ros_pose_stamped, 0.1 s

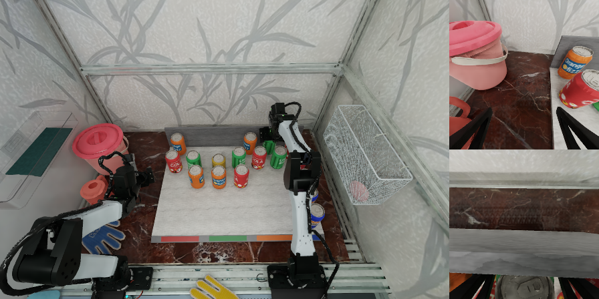R 590 -288 100, 45 1 -89, 2 -100 0, 85. L 382 314 132, 88 19 -44, 21 -98 -1, 95. Camera -130 -57 877, 64 0 -77, -1 -100 -1
right_pose: {position: {x: 0.5896, y: -0.2884, z: 0.0999}, orientation: {x: -0.972, y: -0.011, z: -0.233, w: 0.005}}
right_gripper: {position: 0.0846}
left_pose: {position: {x: 0.3818, y: 0.3142, z: 0.1323}, orientation: {x: -0.844, y: -0.089, z: -0.526, w: 0.059}}
left_gripper: {position: 0.0946}

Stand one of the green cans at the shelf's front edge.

right_pose: {position: {x: 0.5935, y: -0.2882, z: 0.0991}, orientation: {x: -0.971, y: -0.011, z: -0.239, w: 0.006}}
right_gripper: {position: 0.0497}
left_pose: {position: {x: 0.3930, y: 0.2806, z: 0.1443}, orientation: {x: -0.850, y: -0.037, z: -0.525, w: 0.027}}
left_gripper: {position: 0.0931}
